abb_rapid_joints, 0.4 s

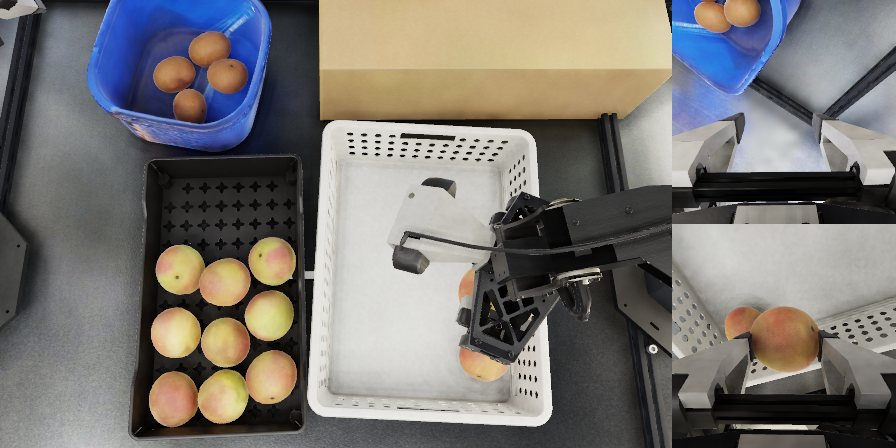R joints 7 -7 34 0 65 30, -33 -174 115, 0 -2 -100, 92 -40 1, 50. L joints 61 -33 47 1 46 124, 246 324 182, 43 -25 -87, -34 85 -41, 61. Camera -127 -1 691, 28 -3 -96, -1 -100 2
T_ROB_R: MoveAbsJ [6.8,-7.0,33.5,-0.4,65.1,30.4], vmax, fine, tool0;
T_ROB_R: g_MoveTo 50.1;
T_ROB_L: MoveAbsJ [61.0,-33.1,47.4,1.3,45.9,124.4], vmax, fine, tool0;
T_ROB_L: g_MoveTo 60.7;

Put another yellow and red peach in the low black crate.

T_ROB_R: MoveAbsJ [6.7,-7.9,32.3,-0.6,66.1,30.2], vmax, fine, tool0;
T_ROB_R: g_MoveTo 43.4;
T_ROB_L: g_MoveTo 60.4;
